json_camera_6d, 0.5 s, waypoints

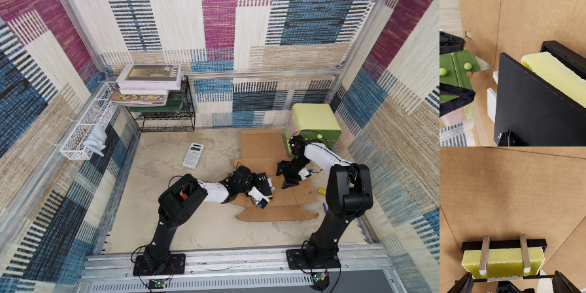R 294 163 892, -31 67 67, 13 73 -67, 72. L 206 178 908, 81 1 59, -42 71 57, 0. Camera 883, -3 -63 -78
{"right": {"position": [0.294, 0.163, 0.892], "rotation": [0.942, 0.117, 0.315, 0.133, 0.730, -0.670], "gripper": 0.072}, "left": {"position": [0.206, 0.178, 0.908], "rotation": [0.412, 0.704, -0.578, -0.419, 0.710, 0.566], "gripper": 0.000}}

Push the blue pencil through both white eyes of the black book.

{"right": {"position": [0.288, 0.153, 0.900], "rotation": [0.933, 0.090, 0.348, 0.161, 0.760, -0.629], "gripper": 0.072}, "left": {"position": [0.211, 0.205, 0.936], "rotation": [0.407, 0.692, -0.597, -0.412, 0.722, 0.556], "gripper": 0.000}}
